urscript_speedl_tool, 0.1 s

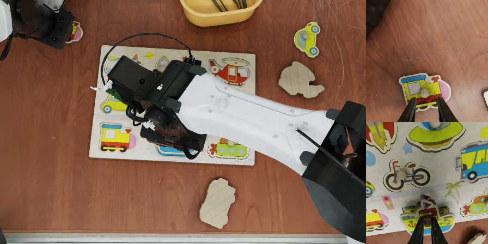R -1 811 228, 3 100 9, 97 0 -24, 11. L -224 823 442, 15 92 35, 91 1 -41, 29. Camera 850, 1 96 30, 100 -1 0

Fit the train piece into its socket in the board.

speedl(in_tool([-0.004, 0.000, 0.000, -0.01, -0.02, -0.03]), a=5) # right
rq_move(255) # right
speedl(in_tool([-0.004, -0.002, 0.002, 0.00, 0.00, 0.00]), a=5) # left
rq_move(172) # left
